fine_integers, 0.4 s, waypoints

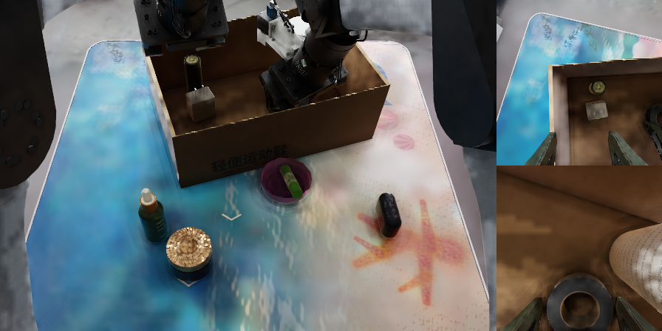R 489 -43 21, 31 24 -92, 60 -80 0, 72. L 454 117 148, 47 18 -86, 29 -96 -5, 51. Camera -81 21 554, 63 0 -78, 1 -100 0
48858,-4347,2104,-28084,-9343,-5694,7186,45363,11713,14848,-28957,-4059,-7664,5085

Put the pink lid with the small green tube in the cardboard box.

50069,-3933,6430,-27816,-9323,-6809,7320,45356,11721,14823,-28957,-4083,-7658,5190
